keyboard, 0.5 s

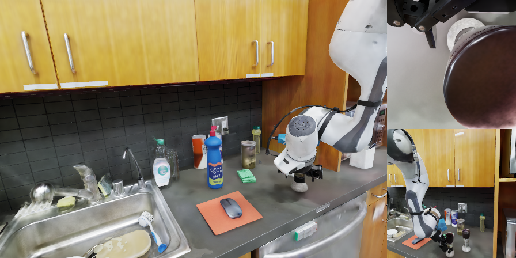R 406 390 708, 31 78 54, -87 0 50, 87. Camera 441, -2 21 98, 100 8 0

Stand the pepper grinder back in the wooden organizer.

> s1 x54
